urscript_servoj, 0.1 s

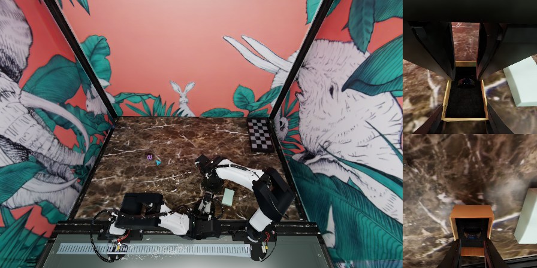R joints 46 92 57 -56 -3 65, 176 -111 45, -6 3 -100, -33 -94 -1, 25. L joints -91 119 55 9 -61 -52, 138 -97 19, 86 -30 -42, -33 -94 0, 46. Camera -132 -54 874, 64 0 -77, 1 -100 1
servoj([0.7956, 1.6052, 0.9962, -0.9743, -0.0552, 1.1334]) # right
rq_move(188) # right
servoj([-1.5914, 2.0792, 0.9602, 0.1554, -1.0569, -0.9009]) # left
rq_move(133) # left

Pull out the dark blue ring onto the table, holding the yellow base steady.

servoj([0.7997, 1.6384, 0.9751, -0.9351, -0.0552, 1.1313]) # right
servoj([-1.5922, 2.0822, 0.9630, 0.1377, -1.0495, -0.9026]) # left
rq_move(145) # left
